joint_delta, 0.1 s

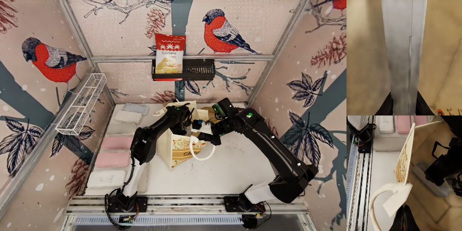R joints 34 84 98 -77 -30 -47, 218 -59 300, 4 64 -77, 100 -3 2, 4. L joints -36 129 118 -78 5 12, 350 36 88, -5 -5 -100, -74 -66 7, 27. Camera -124 58 887, 64 1 -77, 0 -100 -1

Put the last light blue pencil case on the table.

R500500500500500500496 L497509613394516489494
